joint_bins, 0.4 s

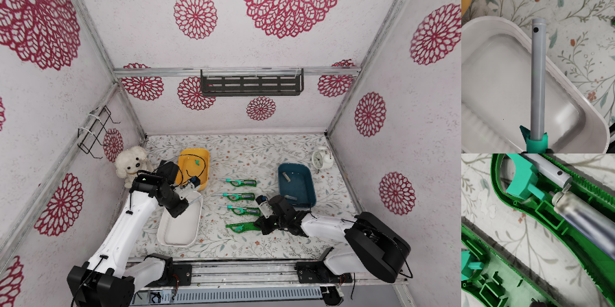R joints 41 81 25 4 -22 20, 187 -62 15, 19 63 -75, 52 -71 -47, 0. L joints -13 66 67 -77 8 35, 201 232 174, 17 -19 -97, -75 -66 0, 11. Camera -121 56 880, 64 -1 -77, -2 -100 0

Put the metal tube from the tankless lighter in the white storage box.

128 128 128 128 128 128 0 131 121 82 167 118 96 0
